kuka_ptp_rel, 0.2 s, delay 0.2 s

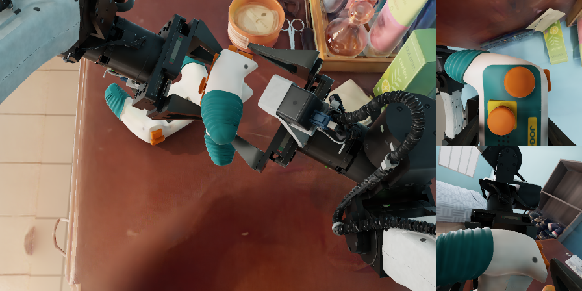R joints 5 74 22 54 -53 -24, 308 -68 223, 53 85 2, 76 -49 43, 90. L joints -20 113 90 -53 66 -90, 327 -54 185, -23 -89 -39, 91 -33 24, 63. Camera 3 0 703, 44 -8 -89, -4 -100 7

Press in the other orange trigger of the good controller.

R: PTP_REL {A1 0.13, A2 0.08, A3 0.02, A4 -0.01, A5 0.13, A6 0.00}
R: GRIP(90.4)
L: GRIP(47.8)
